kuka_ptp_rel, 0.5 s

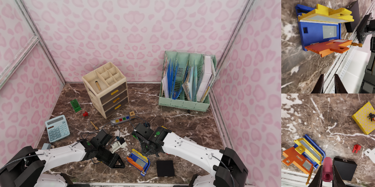R joints 56 82 60 -58 10 39, 182 -95 124, 24 5 -97, 25 -97 1, 19. L joints -41 79 30 -18 43 -19, 114 53 64, -24 -70 -67, -42 -55 72, 20. Camera -103 -57 912, 63 2 -77, 1 -100 -1

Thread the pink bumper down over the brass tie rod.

R: PTP_REL {A1 13.94, A2 0.48, A3 2.75, A4 -5.01, A5 1.92, A6 13.88}
R: GRIP(4.5)
L: PTP_REL {A1 -0.05, A2 0.04, A3 -0.09, A4 0.30, A5 0.00, A6 -0.18}
L: GRIP(20.9)
